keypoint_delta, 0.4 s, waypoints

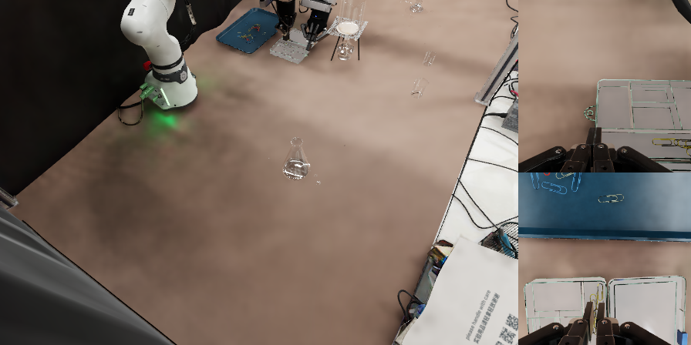R 56 856 1285, 1 100 0, 58 -1 81, 8. L 148 872 1221, -35 77 -53, -83 0 55, 2. Camera 900, -6 82 56, 100 7 0

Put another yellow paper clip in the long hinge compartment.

R504505500501500504494500497 L500500500504500498497500503
